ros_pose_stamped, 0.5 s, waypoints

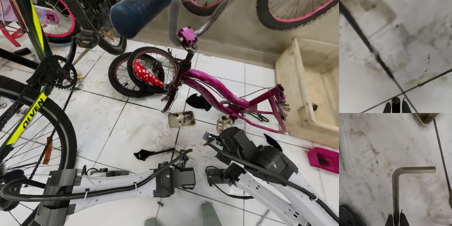R 132 -232 152, 33 13 -93, 80 -56 21, 6. L 13 -7 76, -1 -8 -100, -73 -68 6, 10. Camera 50 -2 715, 42 -2 -91, -2 -100 1
right_pose: {position: {x: 0.1323, y: -0.2323, z: 0.1516}, orientation: {x: 0.864, y: 0.470, z: 0.180, w: 0.024}}
right_gripper: {position: 0.0057}
left_pose: {position: {x: 0.0129, y: -0.0072, z: 0.0760}, orientation: {x: 0.916, y: -0.399, z: 0.013, w: 0.037}}
left_gripper: {position: 0.0098}

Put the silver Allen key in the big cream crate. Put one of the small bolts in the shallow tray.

right_pose: {position: {x: 0.1575, y: -0.3770, z: 0.2471}, orientation: {x: 0.937, y: 0.175, z: 0.296, w: 0.065}}
right_gripper: {position: 0.0000}
left_pose: {position: {x: 0.1864, y: -0.0381, z: 0.0764}, orientation: {x: 0.898, y: -0.436, z: 0.058, w: 0.002}}
left_gripper: {position: 0.0000}
